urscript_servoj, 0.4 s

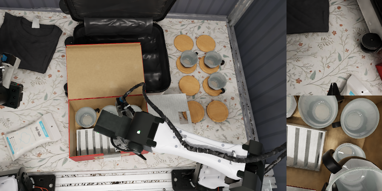R joints 68 91 78 -69 9 52, 142 -33 156, 20 7 -98, 25 -97 -1, 6. L joints 7 66 56 -48 12 19, 292 306 182, 54 -15 -83, -26 -97 1, 0. Camera 1 7 886, 35 -13 -93, -4 -99 12
servoj([1.1828, 1.5808, 1.3539, -1.2130, 0.1579, 0.9069]) # right
rq_move(238) # right
servoj([0.1214, 1.1519, 0.9720, -0.8380, 0.2159, 0.3264]) # left
rq_move(255) # left

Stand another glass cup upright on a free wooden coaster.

servoj([1.0038, 1.5794, 1.5415, -1.4064, 0.1384, 0.6948]) # right
rq_move(255) # right
